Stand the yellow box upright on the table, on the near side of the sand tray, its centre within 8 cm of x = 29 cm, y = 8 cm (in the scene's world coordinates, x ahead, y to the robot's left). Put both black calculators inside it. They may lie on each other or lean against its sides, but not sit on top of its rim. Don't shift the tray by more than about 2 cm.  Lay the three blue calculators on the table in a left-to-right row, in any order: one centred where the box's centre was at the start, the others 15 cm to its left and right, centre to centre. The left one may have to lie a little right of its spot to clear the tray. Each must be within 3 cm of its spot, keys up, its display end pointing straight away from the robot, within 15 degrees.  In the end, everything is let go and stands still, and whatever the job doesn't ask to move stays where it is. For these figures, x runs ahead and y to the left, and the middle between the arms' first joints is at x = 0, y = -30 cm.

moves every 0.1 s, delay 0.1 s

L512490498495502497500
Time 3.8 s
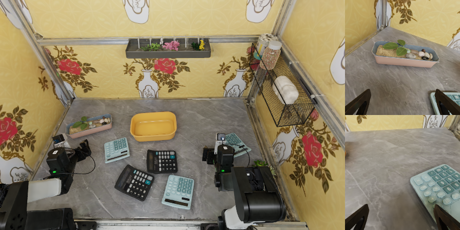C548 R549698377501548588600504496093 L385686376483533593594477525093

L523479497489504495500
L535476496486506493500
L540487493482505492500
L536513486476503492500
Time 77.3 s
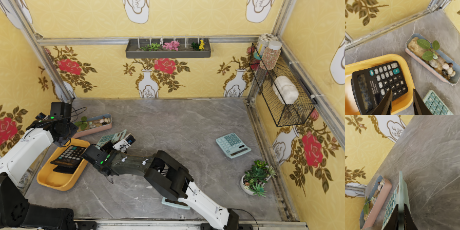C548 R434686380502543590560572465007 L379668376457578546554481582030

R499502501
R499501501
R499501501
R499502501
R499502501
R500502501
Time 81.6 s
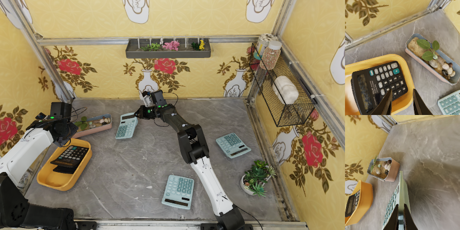C548 R446691426414545523551571549009 L379668376457578546554481582030

R501536497497495501508
R502537498497495501500
R501533499497495501505
R499527500499495502500
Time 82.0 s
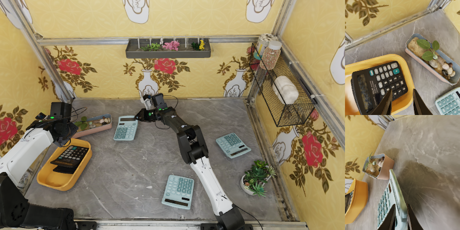C548 R446700427414547522551572548018 L379668376457578546554481582030

R498518499499495503506
R498513496499495502505
R498510495499496502510
R498511495498496502508
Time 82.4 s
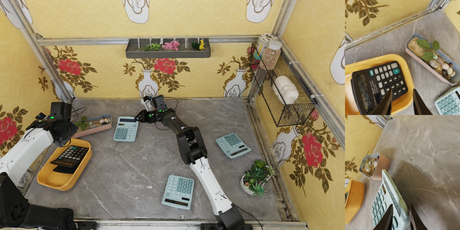C548 R446701428414545522550571549027 L379668376457578546554481582030

R499513494497496501514
R500514493497496501510
R505513492497496501505
R511512490496496501500
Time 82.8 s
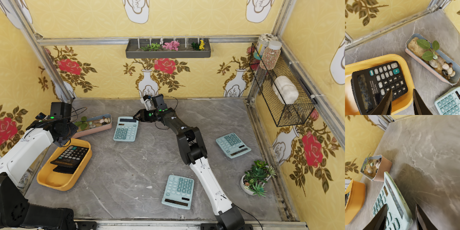C548 R446701428413544522549571550040 L379668376457578546554481582030

R519506489496497500500
R523490492499497501500
R518480495
R516467496502498502500
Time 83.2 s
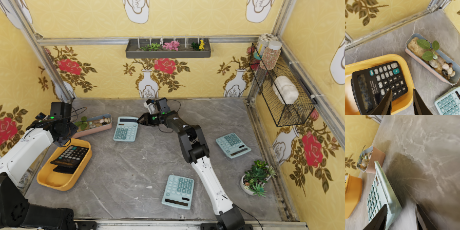C548 R452706426414547519550573547040 L379668376457578546554481582030

R516456494502497503500
R511459492502497503500
R507467494502497503500
R503481494500497502500
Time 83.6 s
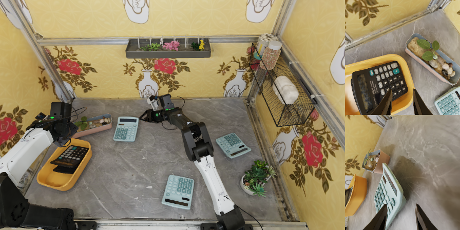C548 R456696426413545521549572549040 L379668376457578546554481582030

R501493492499497501500
R501496492498497500500
R501495492498497500500
R501494493499497501500
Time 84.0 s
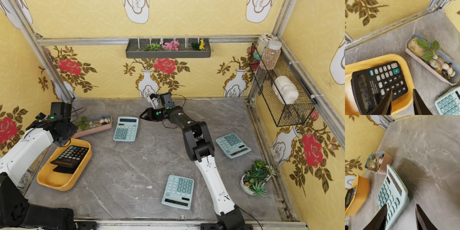C548 R456697425413545519549572549040 L379668376457578546554481582030

R500493496
R500493498
R501493500
R501495501
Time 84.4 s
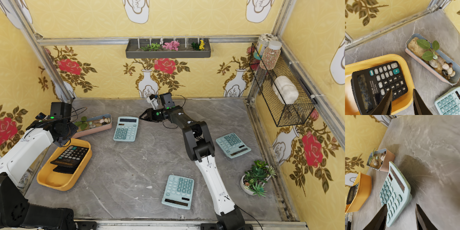C548 R455695424412545517547573549040 L379668376457578546554481582030

R501498501
hold
R500503501
R500503501
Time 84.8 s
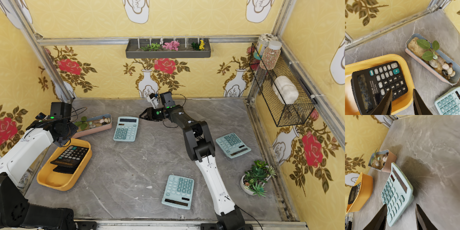C548 R456694424412544518547573550040 L379668376457578546554481582030

R500503500
R500503500
R500503501
R500502501
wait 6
R512497493499503498500 L509503502498507500500
R525493486498506497500 L518507505496514501500
R525490486498506497500 L518507505496515501500
R527475490502507498500 L522509506496517500500
R528469491504508498500 L522511505495518500500
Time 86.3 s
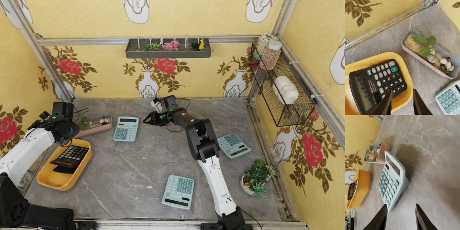C548 R463696418415549519552574543040 L382668377461578548562483577030

R533473483501509496500 L525513505495519501500
R535476483501510496500 L526515504494520501500
R536478484500511495500 L526517504494520501500
R537481483499511495500 L525517503494520501500
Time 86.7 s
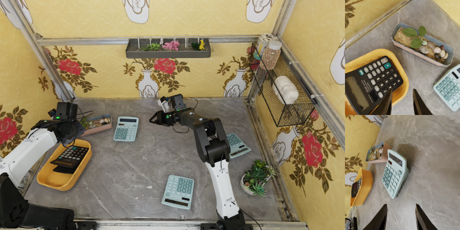C548 R474689411419553525558572538040 L389670379469580551574487566030

R537482482499511495500 L526516502495521501500
R538484480498511494500 L526516502495521501500
R538485478497511494500 L527515502496521501500
R538487477496511493500 L527514501496521501500
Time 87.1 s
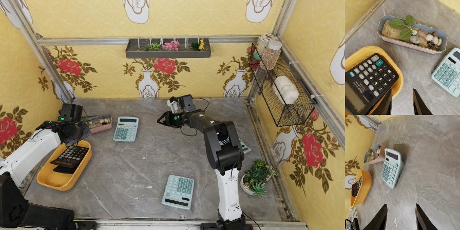C548 R486682405424556533565569531040 L395672379477581553585491552030

R539489476495511493500 L527515500496521501500
R539491475494511493500 L527515500496521501500
R540492474493511493500 L527515500497521501500
R540494473493511493500 L527514499497521502500
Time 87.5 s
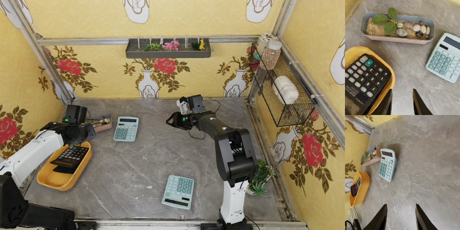C548 R497677398431561539572566523040 L402674380485583554593494536030

R540494473493511493500 L527514499497521502500
R540495472492512492500 L527513498497522502500
R540496471492512492500 L527514498497522501500
R540497470492511492500 L527514496498521501500
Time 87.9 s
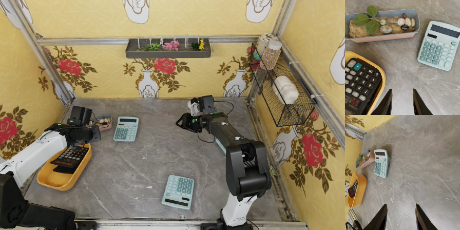C548 R509671391439566544577562512040 L409676379493584554598497518030

R541499469491512492500 L527513496498521501500
R541500469491512492500 L528513495498522501500
R540501469491511492500 L527512496499522501500
R540504468491511492500 L529513494499523501500
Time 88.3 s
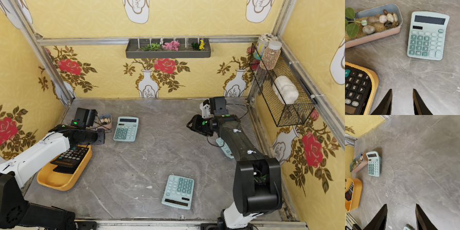C548 R522667383449571549581558500040 L416678378501584554600499499030

R541507468491512491500 L531514493499525502500
R531510472491509492500 L527512494499521501500
R518510480493505494500 L528512493500523501505
R508510488494502496500 L530512491500525501505
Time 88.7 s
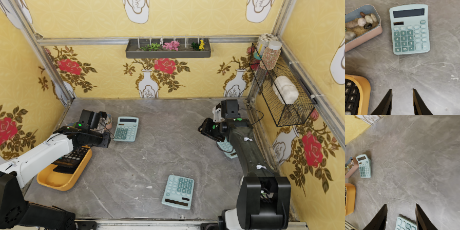C548 R532666377458576550584553489040 L422680377509585552598502480032

R503510491495501497500 L535513489501528501500
R503509493496500498500 L537513488501530501500
R502508494497500498500 L537513487502530501500
R502508494497500499500 L536512486502530501500
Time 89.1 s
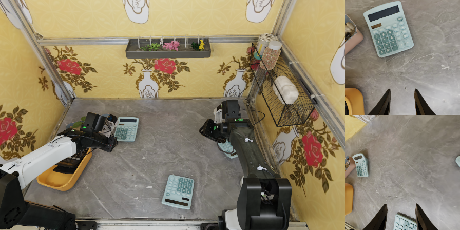C548 R532667376459577549584552487040 L432682374520585549589505456035

R502507495 L536511484503531501500
R501504497 L536511484503531500500
L535511482503531500505
L535511481504531500505
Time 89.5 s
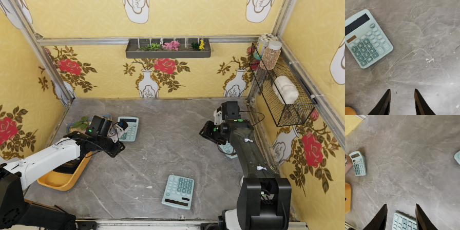C548 R533669374460579547585551486040 L441684370531584544574508433037

L534510479504531499500
L534510478504531499500
L533509478505531498500
L533509477505531498500
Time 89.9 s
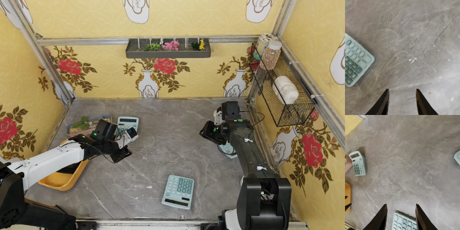C548 R533669374460579547585551486040 L450686364541583538552512416039

L532509475506531498500
L531509474506531497500
L530508473506531497505
L530508472506530497505
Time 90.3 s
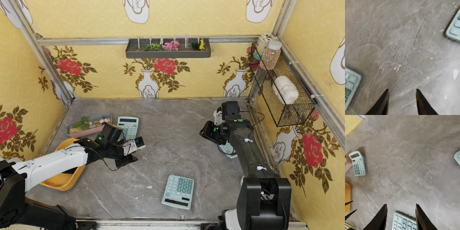C548 R533669374460579547585551486040 L457688358550581530528517405041

L529507471506530496500
L528507470506531495500
L526507469507531495500
L526507468507531495500
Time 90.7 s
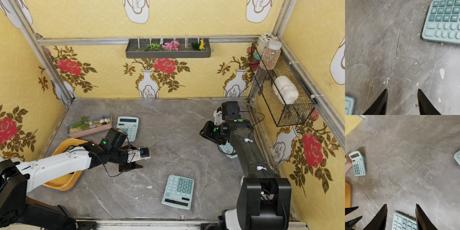C548 R533669374460579547585551486040 L465689351558579521502524403044

L525506466507531494505
L524506466507530494505
L523506465507530493500
L522506464507530493500
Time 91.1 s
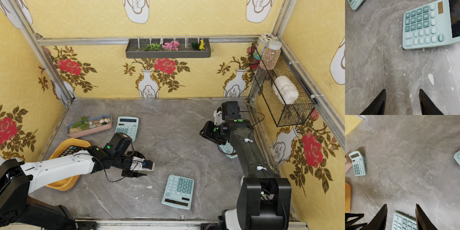C548 R533669374460579547585551486040 L471690343564576510477532408048

L520505464507530492500
L519505463507530492500
L518505462507530491500
L517505461507530491500
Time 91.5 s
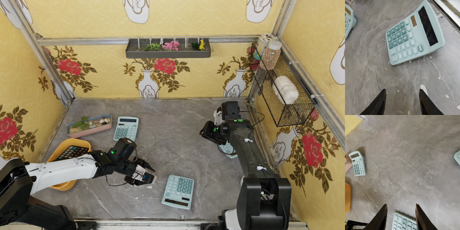C548 R533669374460579547585551486040 L477691334569573499456541420048

L514505462507528490500
L512504466506525491500
L510503469505522491500
L507502477502516493500
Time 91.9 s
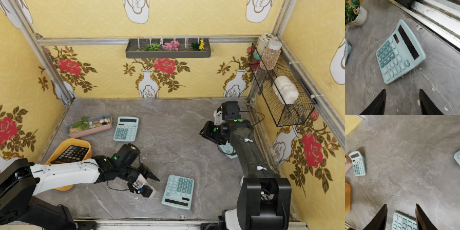C548 R533669374460579547585551486040 L480692326571569489442550436048

L505503479501514494500
L503504479500513495500
L503505478500513495500
L502505477500513495500
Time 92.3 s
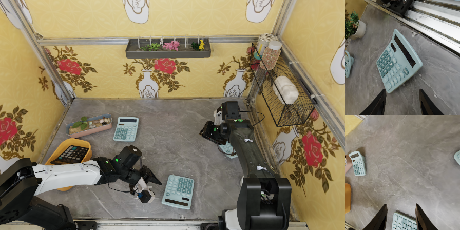C548 R533669374460579547585551486040 L482692324573567486438555444048

L502505478499512495500
L502504479499512495500
L502504481499511496500
L500503483498509497500
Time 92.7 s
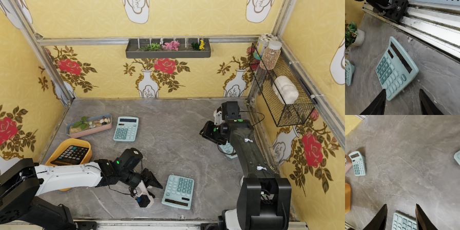C548 R533669374460579547585551486040 L483693321573566482436558450048

L499503485497507497500
L499503487496505498500
L498503487496505498500
L498503487496505498500
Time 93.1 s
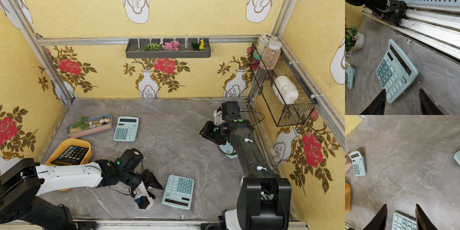C548 R533669374460579547585551486040 L483693320573565481435559452048

L498503489496504498500
L500501493498503499500
L500500496
hold
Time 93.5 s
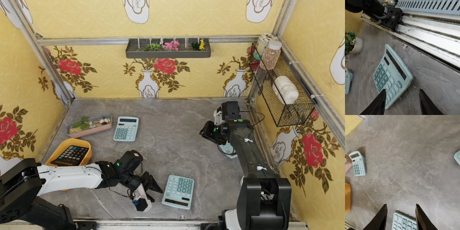C548 R533669374460579547585551486040 L483694317573564476434558453048

hold
hold
hold
L505511500500499500500
L509523499
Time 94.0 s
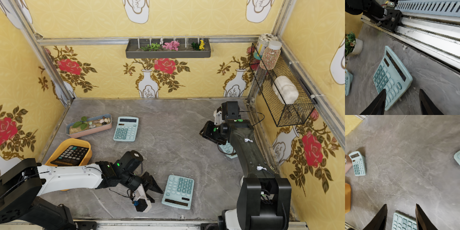C548 R533669374460579547585551486040 L483694317574563476434559453048

L514528497
L517525498500497500500
L520514502502496499500
L521509505502495498500
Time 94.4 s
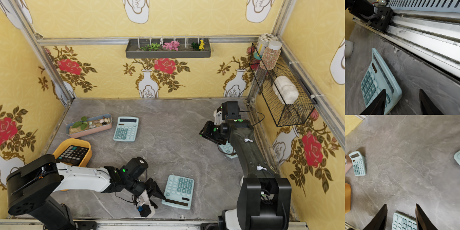C548 R533669374460579547585551486040 L487703313572564472432557454048

L516508505502495499500
L512508505502495499500
L507506504502495499500
L502506504502496500500
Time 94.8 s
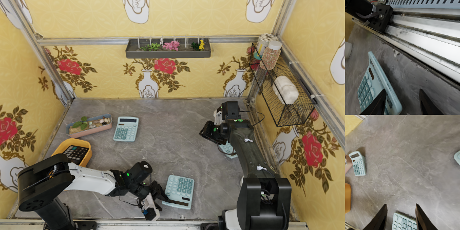C548 R533669374460579547585551486040 L490706312573563474433558454048

L499505504501496501472
L499504505501496501472
L498499508500496502465
L494497510499496505477
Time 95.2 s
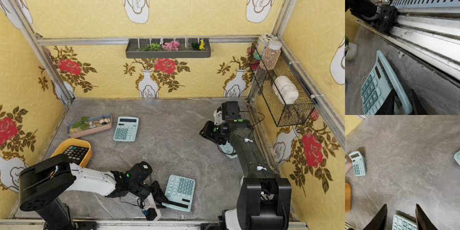C548 R533669374460579547585551486040 L493703314578558476438565456018

L489492513497496508483
L484492514494496511487
L484488516493496513488
L484487517492495514491
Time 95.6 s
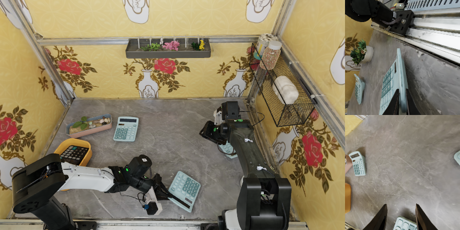C548 R533669374460579547585551486040 L496693319581554478441570460008

L488488518491495515493
L493482521493496513494
L494475515494496510494
L495469509497498507494
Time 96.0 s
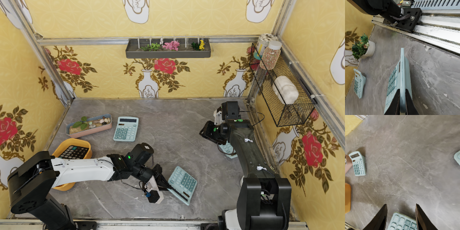C548 R533669374460579547585551486040 L495687325576561476436561453007

L495477503498499504494
L496481503
L498484504
L500483506503499498494
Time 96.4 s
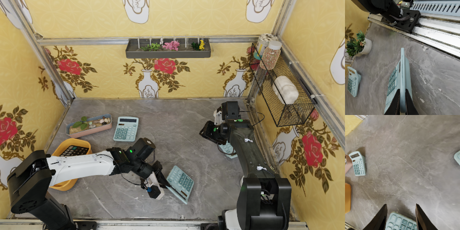C548 R533669374460579547585551486040 L493685324572565474432555451007

L501482506503499498494
L501482506503498497494
L502484507503498497494
L502488506503499497494
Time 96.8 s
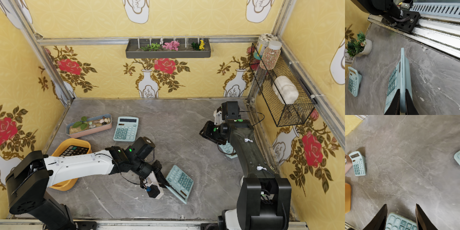C548 R533669374460579547585551486040 L493682324572564475433556452007

L503494505
L501499503
hold
hold
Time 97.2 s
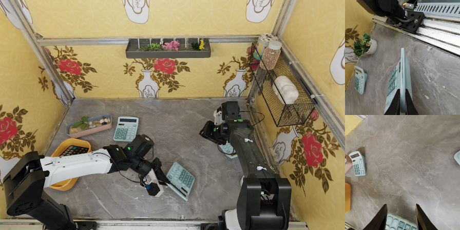C548 R533669374460579547585551486040 L494681326573564476434558452007

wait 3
L498497505500492500494
L495493511500483500494
L493491515500476500494
L492492517500473499494
L493496518500471500494
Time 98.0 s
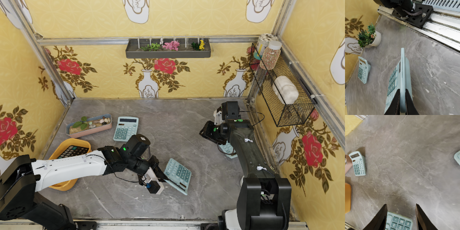C548 R533669374460579547585551486040 L491677329576564490443559442007

L493500519499470500494
L494500518500470500494
L494499518500469499494
L494498519501469498494
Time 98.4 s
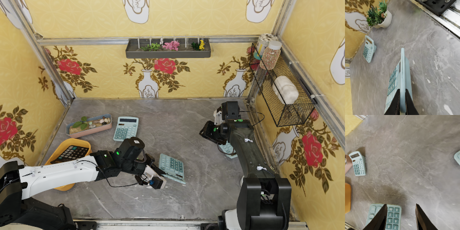C548 R533669374460579547585551486040 L489677334575566511460558429007

L493498521501468498494
L492498522501468497494
L491499522502468497494
L491499521502468497494
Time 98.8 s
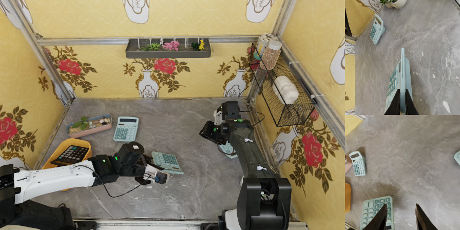C548 R533669374460579547585551486040 L487677339568566532480558421007

L490498520502468497494
L490498521503467497494
L489498521503467497494
L489499522503466498494
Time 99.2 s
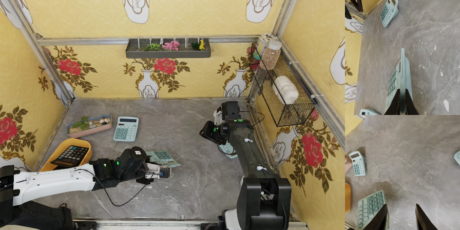C548 R533669374460579547585551486040 L484676342558565550502560420007

L489500522502466499494
L489500522503466499494
L487501521503466499494
L486503520503466500494
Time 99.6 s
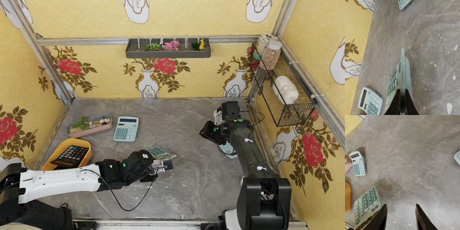C548 R533669374460579547585551486040 L483676348542564565525560424007

L485504519503466500494
L484504517503466501494
L482505516504467501494
L481505515504467502494
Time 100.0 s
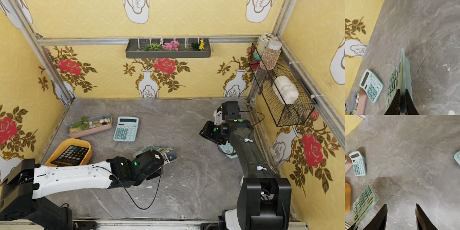C548 R533669374460579547585551486040 L481676353522564574546559434007

L479506514504467503494
L479507513504467504494
L478507512504467504494
L476509511505467505494
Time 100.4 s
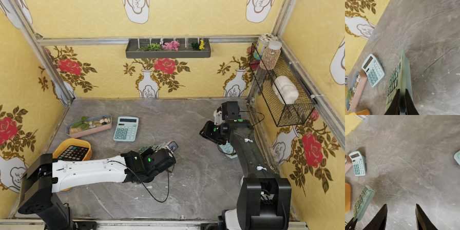C548 R533669374460579547585551486040 L480677357501565576564558450007

L474509510505467506494
L473510509505468507494
L471510510505468508494
L469511510505468509494
